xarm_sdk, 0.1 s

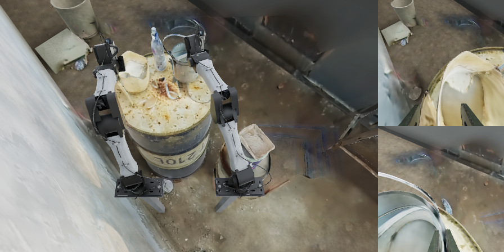R 649 -61 1038, 81 -19 -55, -24 -97 -1, 9. L 570 353 1056, 80 12 -59, 14 -99 -2, 49. Camera -195 -5 1842, 46 0 -89, -1 -100 -1
right.set_servo_cartesian([649.5, -61.4, 1037.8, -178.6, -56.8, -15.0])
right.set_gripper_position(80)
left.set_servo_cartesian([570.2, 353.4, 1056.1, -177.7, -53.6, 5.9])
left.set_gripper_position(454)

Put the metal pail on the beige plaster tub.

right.set_servo_cartesian([642.6, -67.5, 1042.0, -179.2, -56.1, -13.9])
right.set_gripper_position(0)
left.set_servo_cartesian([570.2, 353.3, 1056.0, -177.7, -53.6, 5.9])
left.set_gripper_position(459)
